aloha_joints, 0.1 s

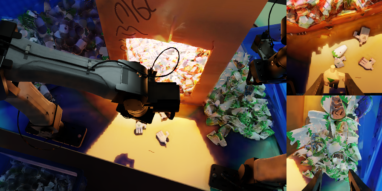R joints 4 89 72 -66 -4 -18, 295 -279 143, 12 7 -99, 37 -93 -3, 45. L joints -75 92 67 -64 -12 -69, 109 48 109, 21 3 -98, -9 -99 -5, 34. Camera -113 -30 717, 41 12 -90, 27 -96 0
[-1.305, 1.598, 1.167, -1.111, -0.218, -1.205, 0.37, 0.072, 1.554, 1.262, -1.156, -0.066, -0.309, 0.49]

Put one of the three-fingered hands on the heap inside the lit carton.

[-1.276, 1.666, 1.207, -1.096, -0.398, -1.188, 0.32, 0.072, 1.554, 1.262, -1.156, -0.066, -0.309, 0.49]
